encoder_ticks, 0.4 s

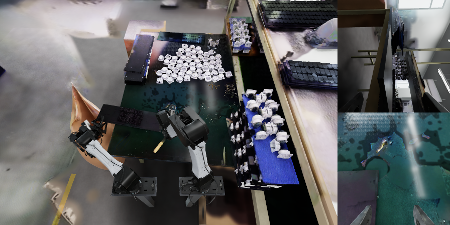R joints 31 114 41 23 23 37, 378 -9 76, 70 -3 -71, -20 -97 -15, 55. L joints 51 175 86 89 74 -89, 423 420 9, 92 -39 0, -1 -3 100, 79. Camera -157 -19 1028, 53 1 -85, -1 -100 -2
2402,3342,2509,2311,2309,2474,55,2627,4040,3031,3062,2888,1036,79

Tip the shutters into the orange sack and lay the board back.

2313,3162,2520,2120,2255,2363,54,2609,4042,3050,3023,2861,1025,54
